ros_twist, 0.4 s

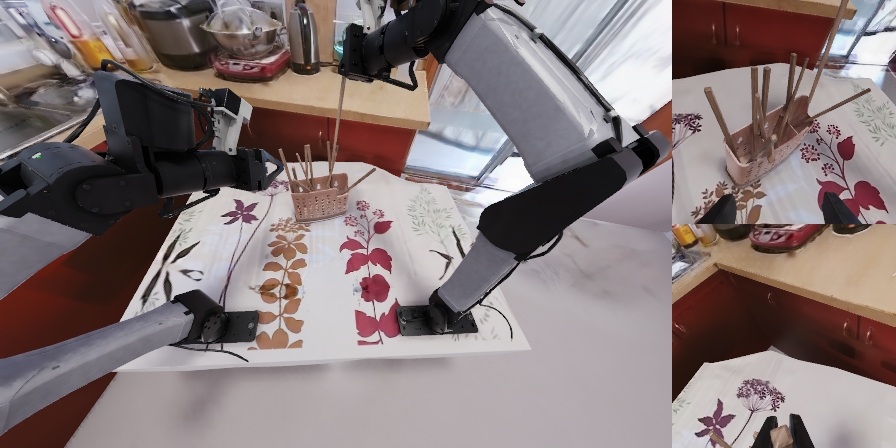R 437 -43 423, 75 50 -43, 43 -86 -26, 8. L 254 119 310, 72 -49 -48, -44 -87 23, 52. Camera -74 -2 563, 58 -4 -82, -4 -100 3

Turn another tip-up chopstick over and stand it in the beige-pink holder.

right_twist: {linear: {x: -0.058, y: 0.068, z: -0.109}, angular: {x: -0.28, y: -0.18, z: 0.29}}
right_gripper: {position: 0.000}
left_twist: {linear: {x: -0.033, y: -0.017, z: -0.036}, angular: {x: 0.15, y: -0.13, z: -0.17}}
left_gripper: {position: 0.052}
